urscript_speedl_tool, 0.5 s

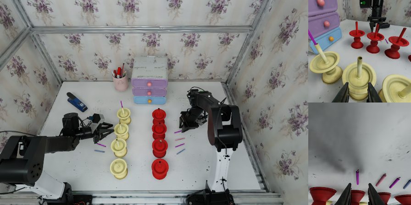R 163 831 495, -33 94 -12, 30 -1 -95, 27. L -207 753 450, 89 26 37, 39 -2 -92, 29. Camera 861, 1 77 63, 100 -1 0

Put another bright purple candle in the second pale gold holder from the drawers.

speedl(in_tool([0.008, 0.000, 0.020, 0.00, 0.00, 0.00]), a=5) # right
rq_move(180) # right
speedl(in_tool([0.000, 0.000, 0.000, 0.00, 0.00, 0.00]), a=5) # left
rq_move(173) # left
